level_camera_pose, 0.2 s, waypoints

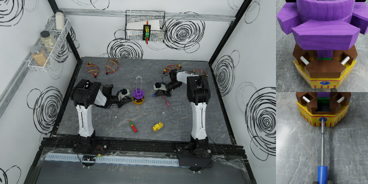R 145 904 571, -75 64 -18, -23 0 97, 11. L -47 905 530, 90 36 23, 24 1 -97, 16. Camera 930, 1 84 55, 100 -1 0
R536726393425564482477500597011 L488726382590536523524501403016

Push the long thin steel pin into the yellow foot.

R534726393425564482477500597000 L489726382591535521522500403016
